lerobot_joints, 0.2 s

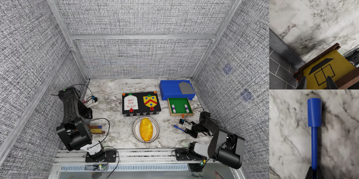R joints -27 74 27 -45 -18 -85, 154 -325 15, 14 28 -95, 85 -52 -3, 7. L joints 27 89 81 -92 7 59, 209 384 183, -8 -19 -98, -53 -82 21, 31. Camera -133 81 889, 63 -1 -77, -1 -100 0
{"right_j1.pos": -26.7, "right_j2.pos": 73.9, "right_j3.pos": 26.8, "right_j4.pos": -44.9, "right_j5.pos": -17.8, "right_j6.pos": -85.2, "right_grip.pos": 8, "left_j1.pos": 26.6, "left_j2.pos": 89.4, "left_j3.pos": 81.3, "left_j4.pos": -92.2, "left_j5.pos": 7.0, "left_j6.pos": 59.5, "left_grip.pos": 33}

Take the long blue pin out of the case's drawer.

{"right_j1.pos": -26.6, "right_j2.pos": 72.6, "right_j3.pos": 26.4, "right_j4.pos": -43.0, "right_j5.pos": -17.5, "right_j6.pos": -84.5, "right_grip.pos": 28, "left_j1.pos": 26.6, "left_j2.pos": 89.4, "left_j3.pos": 81.3, "left_j4.pos": -92.2, "left_j5.pos": 7.0, "left_j6.pos": 59.5, "left_grip.pos": 32}
